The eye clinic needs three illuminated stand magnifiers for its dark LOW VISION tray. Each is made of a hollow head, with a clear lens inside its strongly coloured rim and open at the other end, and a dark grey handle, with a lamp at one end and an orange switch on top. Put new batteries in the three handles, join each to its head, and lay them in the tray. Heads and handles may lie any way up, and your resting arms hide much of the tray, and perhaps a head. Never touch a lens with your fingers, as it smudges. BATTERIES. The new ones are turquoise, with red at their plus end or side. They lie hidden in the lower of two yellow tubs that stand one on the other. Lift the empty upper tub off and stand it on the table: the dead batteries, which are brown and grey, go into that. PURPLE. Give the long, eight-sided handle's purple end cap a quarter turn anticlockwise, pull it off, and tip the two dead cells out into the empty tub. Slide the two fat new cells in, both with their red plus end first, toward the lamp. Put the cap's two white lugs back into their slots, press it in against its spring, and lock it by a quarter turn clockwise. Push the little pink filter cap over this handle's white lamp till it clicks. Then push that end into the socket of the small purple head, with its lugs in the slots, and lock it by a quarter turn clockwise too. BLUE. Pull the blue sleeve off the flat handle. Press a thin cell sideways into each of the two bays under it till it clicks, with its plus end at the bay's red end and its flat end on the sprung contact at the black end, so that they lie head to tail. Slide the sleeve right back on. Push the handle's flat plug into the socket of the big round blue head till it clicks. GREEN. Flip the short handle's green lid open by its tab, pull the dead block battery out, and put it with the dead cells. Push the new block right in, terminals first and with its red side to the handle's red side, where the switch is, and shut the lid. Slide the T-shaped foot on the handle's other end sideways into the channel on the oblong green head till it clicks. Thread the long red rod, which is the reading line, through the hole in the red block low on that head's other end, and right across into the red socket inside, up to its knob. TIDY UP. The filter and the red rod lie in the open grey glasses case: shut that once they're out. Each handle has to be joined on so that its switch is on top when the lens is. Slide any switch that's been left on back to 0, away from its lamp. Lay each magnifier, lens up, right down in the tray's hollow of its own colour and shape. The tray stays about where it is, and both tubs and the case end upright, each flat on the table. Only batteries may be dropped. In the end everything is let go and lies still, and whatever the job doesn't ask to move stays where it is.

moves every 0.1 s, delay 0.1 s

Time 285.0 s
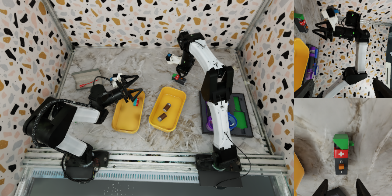C560 R549692399498600503555498584044 L490658363587494548488401511089

R500496501
R500496501
R500496501
R500497500
hold
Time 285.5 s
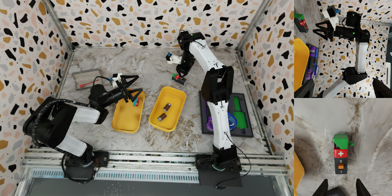C560 R549692400498600504555498584044 L490658363587494548488401511089

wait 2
R500505502501500501500
R500510506502500501500
R500522505
R500531505501500501500
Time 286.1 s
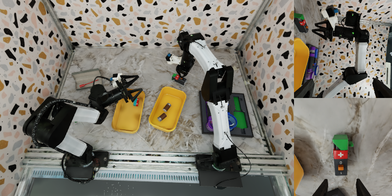C560 R548693400498600504555498584044 L490658363587494548488401511089

R501535503499500500500
R500530504500500500500
R501525503499500500500
R502523499
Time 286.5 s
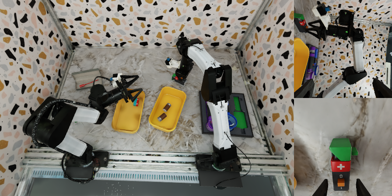C560 R549702400499600502554499584044 L490658363587494548488401511089

R502517499
R502512499
R502509500
R502508499
